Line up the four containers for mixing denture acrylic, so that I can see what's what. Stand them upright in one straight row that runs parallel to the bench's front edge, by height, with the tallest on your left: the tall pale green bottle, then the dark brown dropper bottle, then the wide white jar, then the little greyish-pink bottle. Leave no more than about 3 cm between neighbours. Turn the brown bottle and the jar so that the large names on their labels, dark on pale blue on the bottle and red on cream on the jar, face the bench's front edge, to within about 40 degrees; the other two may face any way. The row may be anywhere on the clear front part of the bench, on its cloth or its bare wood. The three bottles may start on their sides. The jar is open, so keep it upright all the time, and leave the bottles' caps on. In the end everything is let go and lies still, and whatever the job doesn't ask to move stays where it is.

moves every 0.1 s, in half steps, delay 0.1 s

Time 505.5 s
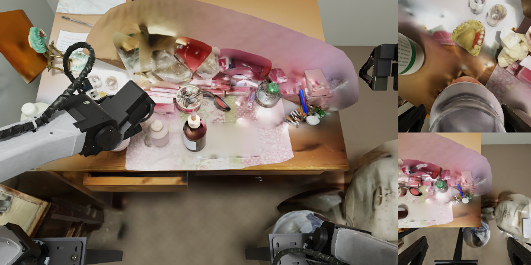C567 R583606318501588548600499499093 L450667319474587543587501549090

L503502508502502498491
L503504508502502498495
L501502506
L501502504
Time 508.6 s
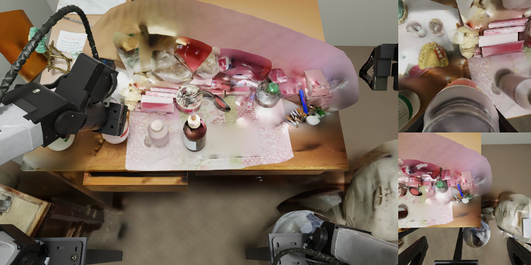C567 R583606318501588548600499499093 L453659324509590542597502476063

L535464512516570488490
L535464512518570488490
L533464510518570486490
L535466510518570486490
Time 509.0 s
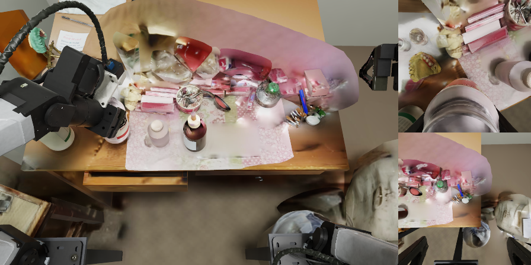C567 R583606318501588548600499499093 L454659324521591536587500450063

L533468510518570486490
L533470510516570488490
L533476508516570488490
L533476506514572488490
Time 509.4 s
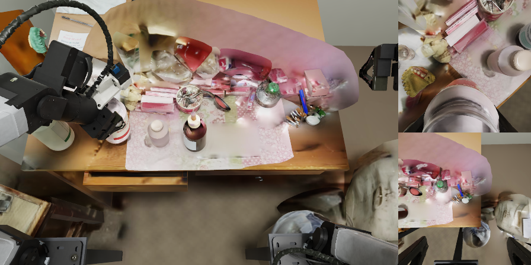C567 R583606318501588548600499499093 L455659323532590529569498428063

L530480502514572488490
L528480502514572486490
L529484498514570486490
L527486493512570485490
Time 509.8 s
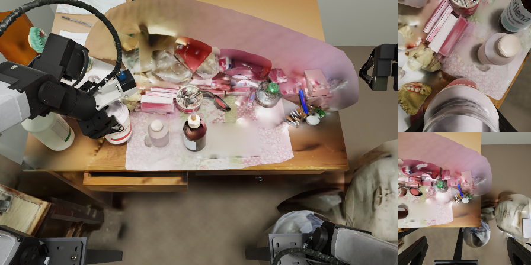C567 R583606318501588548600499499093 L456661323540590517545497411063

L529488492512568485490
L528490489512564485490
L528494487512556485490
L528494487510546485490
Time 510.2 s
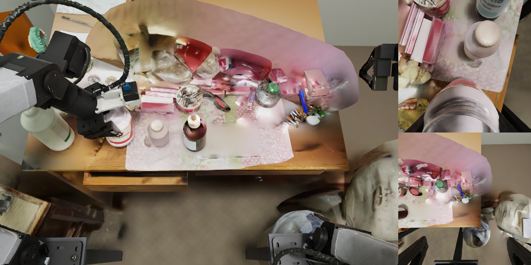C567 R583606318501588548600499499093 L457664321544590505518496402063

L527492491510536485490
L527490497508526483490
L526490501508518483490
L526494501508512485490
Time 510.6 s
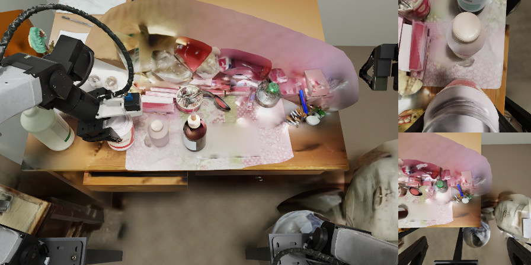C567 R583606318501588548600499499093 L458666319545590498504496400063

L524498503508510485490
L524498501508508485490
L522496499506508487490
L520496499505508489490
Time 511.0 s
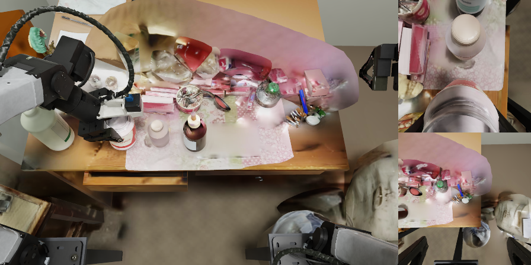C567 R583606318501588548600499499093 L459667320546589499502498400063

L518496498503508488490
L519496496503508488490
L519496496503508488490
L516496498503506490490
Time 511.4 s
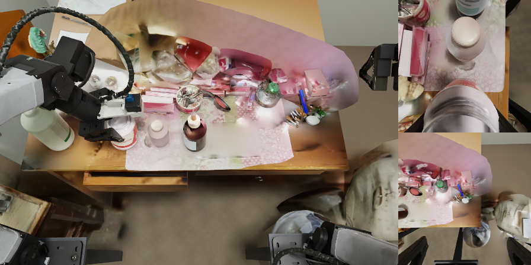C567 R583606318501588548600499499093 L459667320547588499501498400063

L510496497503504494490
L506496499
L504494499
L504494499
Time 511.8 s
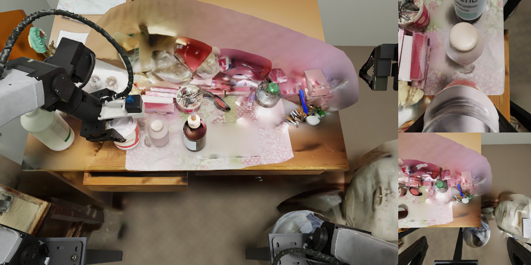C567 R583606318501588548600499499093 L460667320550587499500499400063

L502494500
L502494500
L500494500
L500496500
L500496500
L500496500
L500496500
L500496500
L500496500
L500496500
L500496502
hold
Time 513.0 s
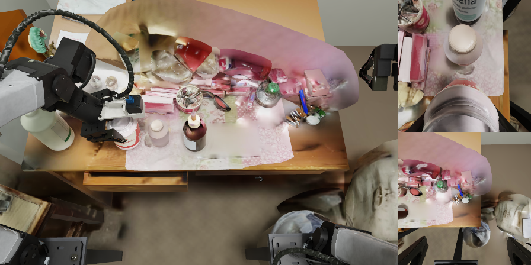C567 R583606318501588548600499499093 L461667320550587499499499400063

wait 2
L500504500
L500508500
L500508500500500500519
L500508500500500500519
L500506500500500500518
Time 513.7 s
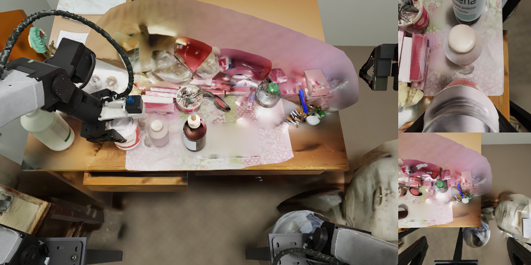C567 R583606318501588548600499499093 L461667320550586499499500400072

L500508500
L498508500
L498506498
L498506500
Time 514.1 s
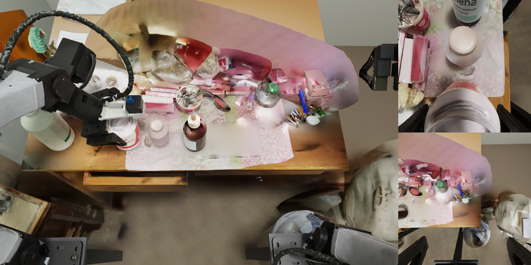C567 R583606318501588548600499499093 L461667320551586500499500400081

L488488498
L480468499
L478434499
L479400503
L509378505502500498500
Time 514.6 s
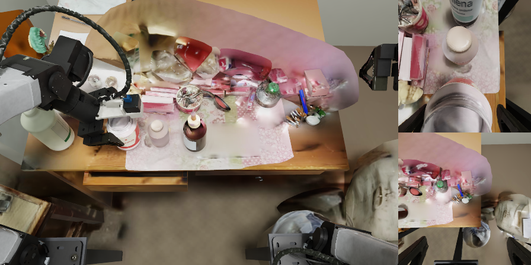C567 R583606318501588548600499499093 L460663319550586499499499400081

L539376497498500498500
L560404487492500499487
L571432481486500500487
L569454482484496502493
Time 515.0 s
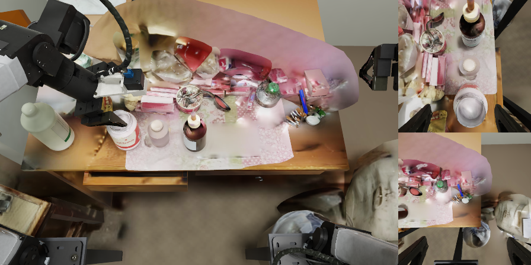C567 R583606318501588548600499499093 L467643322553585502497505400073

L543480491483494504500
L547488496485492504489
L553490499487492504489
L560486504490492503493
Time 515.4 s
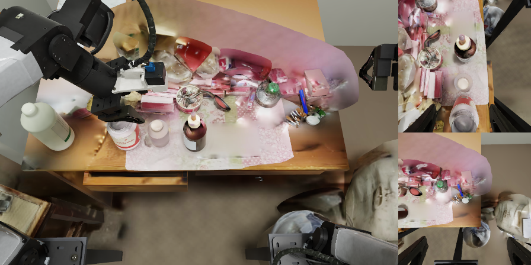C567 R583606318501588548600499499093 L477638319554584498496500400062

L544492506494494503500
L533500508493492505500
L529506508495492505500
L531506510495494505500
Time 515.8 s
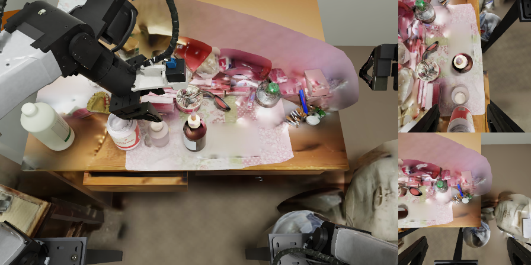C567 R583606318501588548600499499093 L485635318555584496497497400058

L531506510497496506500
L524504515499494504500
L514512516499494504500
L510518515501494506500
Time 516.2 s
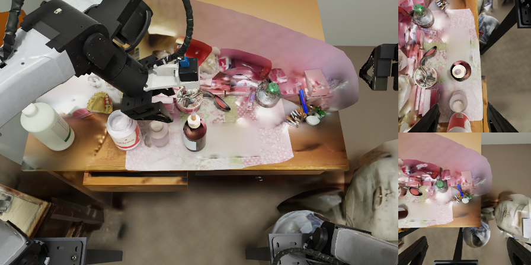C567 R583606318501588548600499499093 L490635317555583494497495400058

L512522518501496504500
L514526516501496504500
L512530516501496506500
L508528515501496506500
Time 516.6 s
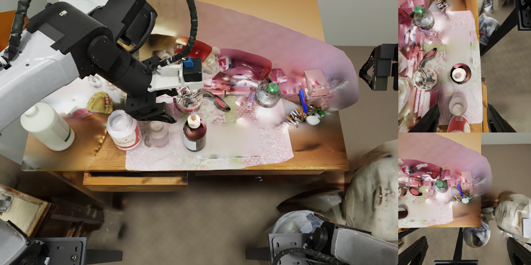C567 R583606318501588548600499499093 L492635317555583495498495400058

L504526515501496506500
L500522516501496506500
L498522516501498506500
L498520514501498506500
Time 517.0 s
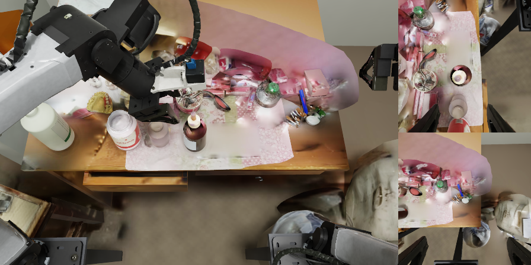C567 R583606318501588548600499499093 L493636317555583495498495400058

L498520514501498506500
L498516512501498506500
L499510510
L499502506
